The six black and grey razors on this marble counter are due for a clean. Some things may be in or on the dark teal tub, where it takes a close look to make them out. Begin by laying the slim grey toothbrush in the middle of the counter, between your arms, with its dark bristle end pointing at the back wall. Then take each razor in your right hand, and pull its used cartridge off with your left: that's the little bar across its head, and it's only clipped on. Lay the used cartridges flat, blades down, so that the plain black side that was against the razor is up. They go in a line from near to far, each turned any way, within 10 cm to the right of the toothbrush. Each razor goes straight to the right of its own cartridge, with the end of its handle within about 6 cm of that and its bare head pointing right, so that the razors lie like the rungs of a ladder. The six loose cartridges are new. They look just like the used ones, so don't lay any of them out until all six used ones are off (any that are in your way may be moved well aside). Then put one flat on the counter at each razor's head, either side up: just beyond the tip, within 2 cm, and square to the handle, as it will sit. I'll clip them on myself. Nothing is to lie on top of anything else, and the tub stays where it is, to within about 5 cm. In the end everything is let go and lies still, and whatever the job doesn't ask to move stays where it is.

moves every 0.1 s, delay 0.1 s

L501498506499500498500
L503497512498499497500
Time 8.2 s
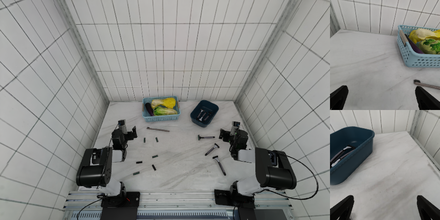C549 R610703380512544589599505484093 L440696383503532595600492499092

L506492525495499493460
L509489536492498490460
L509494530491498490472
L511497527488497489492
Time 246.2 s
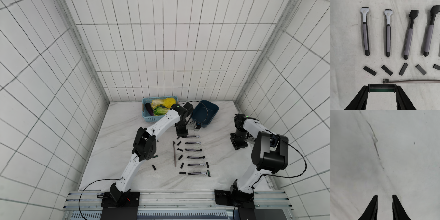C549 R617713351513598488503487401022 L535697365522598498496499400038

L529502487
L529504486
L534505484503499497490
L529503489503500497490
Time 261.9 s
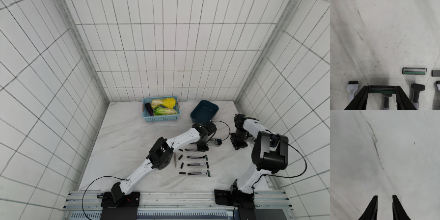C549 R617713351513598488503487401022 L567716350530595501493504400037

L504503500
L503503499
L503503500499500499490
L503504500499500500490
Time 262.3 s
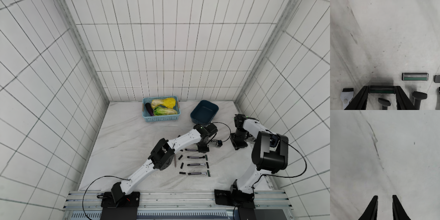C549 R617713351513598488503487401022 L568719350529596501492503400037

L503503500
L502501500
L501497499
L501496499
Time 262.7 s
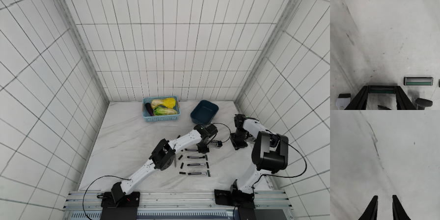C549 R617713351513598488503487401022 L568721350528596500492502400037

L501496499
L501496499
L501496499
L501497499
L501496499
L501497500
L501497500499500499514
L501497500499500499508
L501497500500499499507
L501497501
L501497502
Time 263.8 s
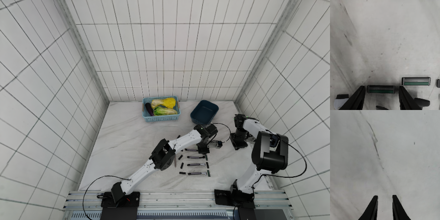C549 R617713351513598488503487401022 L568721349529596499492501400046

L500497501
L500497501
L499494501
L499491501
L497483502501500498500
L495475504502500498500
L487466512502499497505
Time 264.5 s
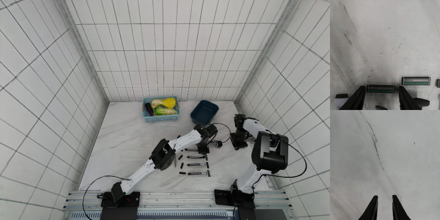C549 R617713351513598488503487401022 L567720349528596499493501400046

L481459519503498496505
R496499501500498500500 L471463526502497498500
R493498503500497500500 L465469531502496499500
R491498504500496501500 L465476530502497499500
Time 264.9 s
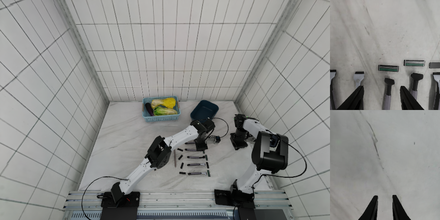C549 R617713351513598488503487401022 L561709356531595502498503400049

R484496506501493501535 L463482525501498501500
R477494509501490501535 L464482523501499500500
R472492511501487502519 L465479523501499499500
R479492509501490502500 L474483516
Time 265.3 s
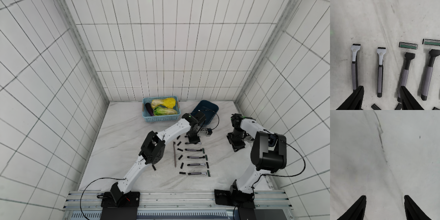C549 R611712352514598489512487402056 L550706363530595503503502400050

R477491510502489502500 L473482515501500499500
R471491510502487502500 L470483514501500500500
R463489511502484503500 L463482515501500500500
R470490510502487503500 L472484512
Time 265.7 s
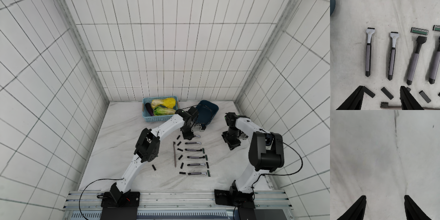C549 R603711355514599491524488404056 L541702368530595504506503400050

R471489508502487503500 L468483513501500500500
R469489507502486503500 L467483512501499500500
R463488508502484503500 L461484511500499500500
R469489507502487503500 L470486507
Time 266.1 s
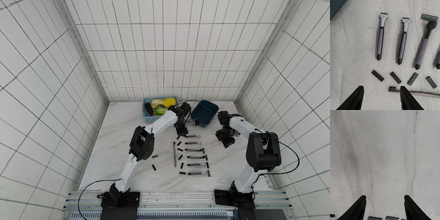C549 R594709357513599494538489408056 L531698373529596506510503401050

R470489506502487503500 L467485508501500500500
R468490504501487503500 L465485507501500500500
R462489505501484503500 L460485506500499500500
R468491504501487503500 L470486505
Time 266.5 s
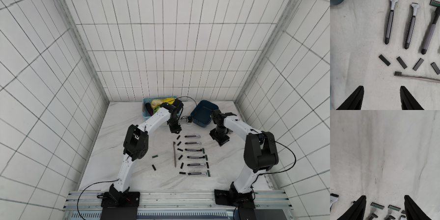C549 R586707358513599497548491413056 L522695376529596507513503401050

R469493503500487503500 L467486505501499500500
R468495501499486503500 L465487502500499500500
R461494502500484503500 L458487500499499500500
R468497502499487503500 L468488501
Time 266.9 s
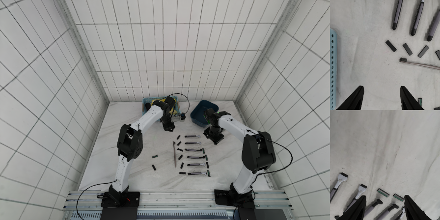C549 R574704359511599501562494421057 L509692378528596508518503402050

R468498501499487503500 L466488500501499500500
R466498500499486503500 L465489497500500500500
R459497500499483503500 L459488494500499500500
R466497500499486503500 L469488498
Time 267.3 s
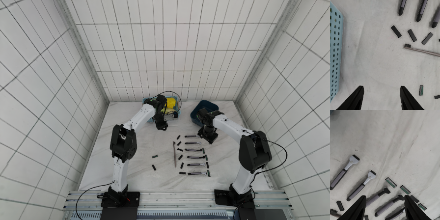C549 R564703359509600503572496431057 L498689378528596509522503402050

R466498500499487503500 L466489496500499500500
R465499499499486502500 L466491493500500500500
R459499499499484502500 L459492488499499500500
R466500498499486502500 L468492491
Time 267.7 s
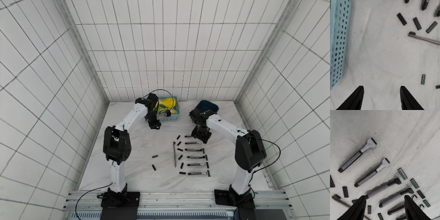C549 R554702359507600504581497441057 L487687378527596510526503404050

R466500497499486503500 L468490490500499500500
R464500496499486503500 L468492488500499500500
R457500497499484503500 L461494483499499500500
R464501497499486503500 L469494487
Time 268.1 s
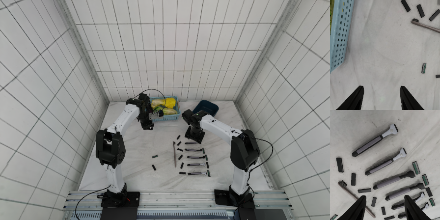C549 R545701358505600505587498451057 L478684376527596512530503405050

R464502495498486502500 L469493486500499499500
R463503494498485502500 L469495482499499499500
R456503494499483503500 L464496477499498499500
R465503493499487503500 L472495484
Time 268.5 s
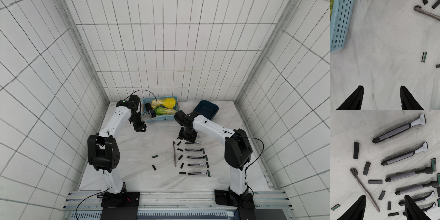C549 R532702357502600505594500466057 L465683371526596513536503407050

R464504491499486503500 L473495481500499499500
R462504492499486503500 L473497478499499499500
R454506492499483503500 L468499472498498499500
R463506492499486502500 L474497479
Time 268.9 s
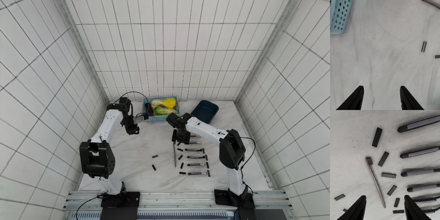C549 R521702355499600506598502479057 L455681365525596515541503409050

R464507488499486502500 L477498477500499499500
R463507487499486502500 L477501472499499499500
R456508487499484503500 L473502466499498499500
R464508489499487502500 L479500475
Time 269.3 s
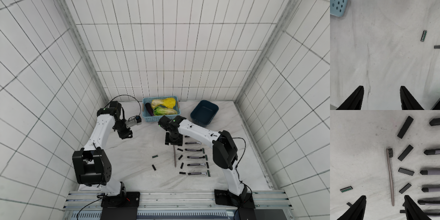C549 R510704352497600506600503493057 L446681358524596517546503411050

R465510485498486502500 L482501474500499499500
R465510484498485502500 L483504470499499498500
R460511483499484503500 L480506464498497498500
R465510484499486503500 L484503471
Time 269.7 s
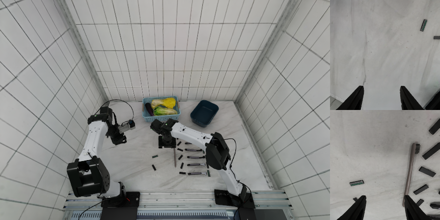C549 R500706348495600505600505506057 L439682349523595519552504414050

R469510483499488502500 L490503475499500498500
R473508487499490502500 L494505477499500498500
R475508489499491502500 L494507477
R479508489499491502500 L495505479499500498500
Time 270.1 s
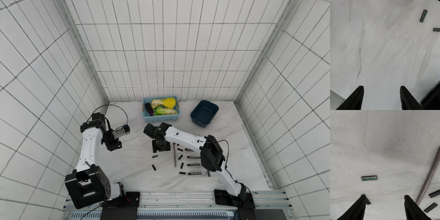C549 R493708344494600505599506516057 L435682343523595520554505416050

R482508489498492502500 L497503483
R485507491498493501500 L499503486499501498500
R485506492499494502500 L500503487498501498500
R486507492499495502500 L500504487498501497500
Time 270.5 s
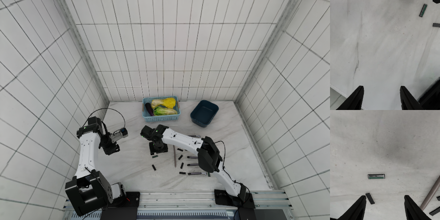C549 R489709342493600504597506522057 L433683339522595521556505417050

R486507491499495501500 L500504487498500497500
R485508491499494502500 L500504487498500497500
R486507493499495502500 L501503489
R489506494499496502500 L502502491
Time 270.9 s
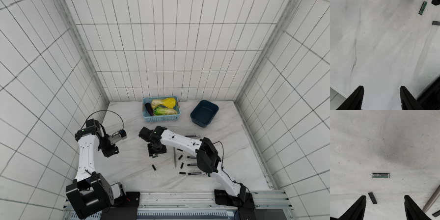C549 R487709340493600504597506525057 L432684337522595522558505419050

R490505496499497502500 L503502493498502498500
R490505497499498502500 L504502494498502498500
R490505497499498502500 L504502494498502498500
R491505497499498502500 L504502494498502498500
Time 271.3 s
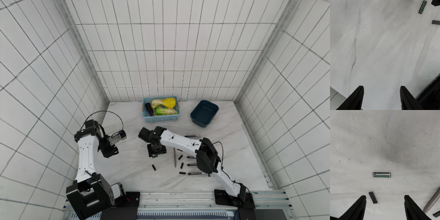C549 R487710339492600504596506526057 L432684336523595522558505419050

R493504497 L503502495
R494502498 L502501497
R496500500
R497500501
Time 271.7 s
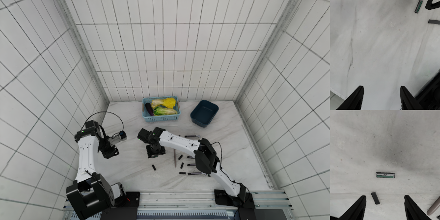C549 R485711338491600502596508527057 L433684335524595520556503418050

hold
hold
hold
hold
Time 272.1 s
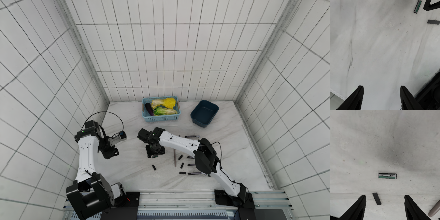C549 R485711339491600503596508527057 L433684335525595520556503417050

R500504502499500499500
R500508503499500498500
R500515504498501497500
R503519503497501495500
R504515502497501495500
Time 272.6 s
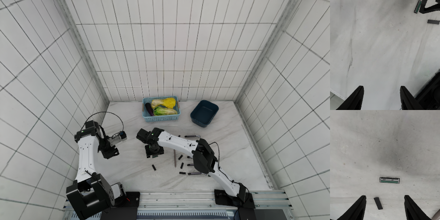C549 R483715339492600502596508527057 L433684335525595520556503417050

R505512501498501496500
R506509501498501496500
R506508501498501497500
R506508501498501497500
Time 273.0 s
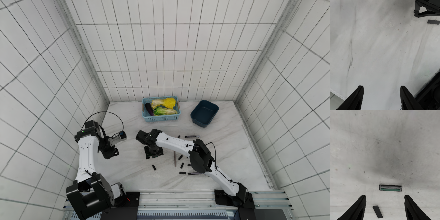C549 R482718340494600501596506527057 L433684335525595520556503417050

R507509501498501497500
R506508501499502498500
R506508502
R506509502
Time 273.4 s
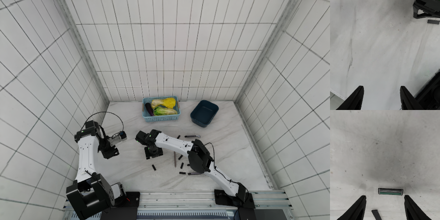C549 R482720340494600500596505527057 L433684335525595520556503417050

R507510501
R507509501499501498500
R507507501499501498500
R507506501499502498500
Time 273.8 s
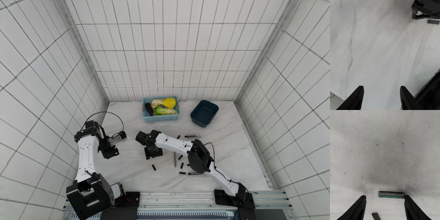C549 R482721340494600501596506527057 L433684335525595520556503417050

R508506500498501497500
R508506500498501497500
R508505500498501497500
R507504500499501498500
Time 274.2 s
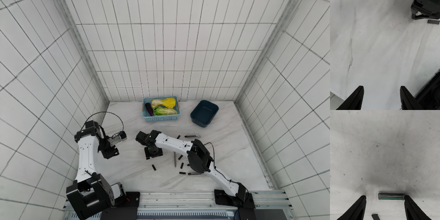C549 R482721340494600500596506527057 L433684335525595520556503417050

R506504499
R505503499
R504501499
R504501499
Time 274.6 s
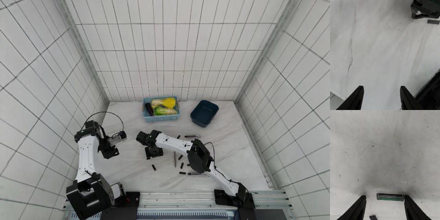C549 R483722340495600500596505527057 L433684335525595520556503417050

R504501499499501498460
R503501499499501498460
R501501500500501499462
R500500500500500500463
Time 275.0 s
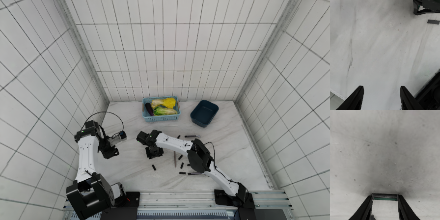C549 R484722340496600499596504526038 L433684335525595520556503417050

R499500499500500500463
R499500499500500500463
R500497500
R500493501
R506486506501497501490
R511480512502493502490
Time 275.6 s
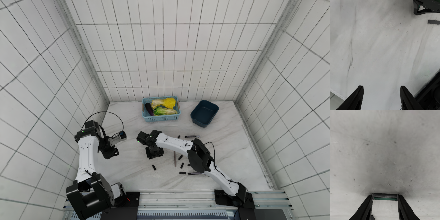C549 R484722340497600499596503527038 L433684335524595520556503417050

R520475521503488503490
R528470528503485503490
R524468528504485504490
R522465528505482505490
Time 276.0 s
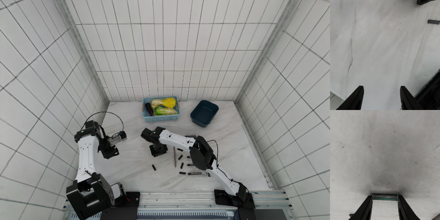C549 R492722345499600497594502533038 L433684335524595520556503417050

R523464525505479506490
R524465524505478505490
R526465524506477506490
R529466526506477506490
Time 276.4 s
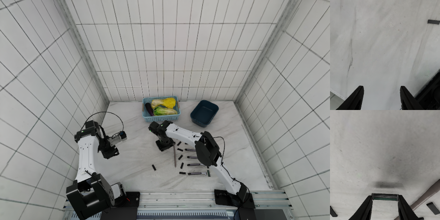C549 R503718353500600496587502549038 L433684335524595520556503417050

R527469523506478506490
R526469524506477506490
R527471523507476507490
R525473520507477506490
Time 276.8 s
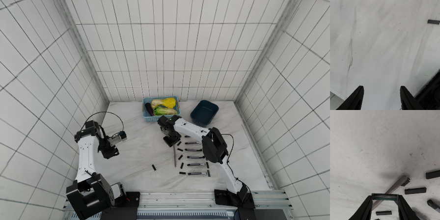C549 R514715358501600495578502562038 L433684335524595520556503417050

R528474520507476506490
R528475521507475507490
R525477518507477506490
R528479517507477506490
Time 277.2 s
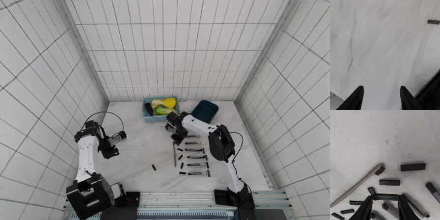C549 R528714363501600495564503577038 L433684335524595520556503417050

R529480516508476506490
R525481513508477506490
R528482513508477506490
R529484513509475506490
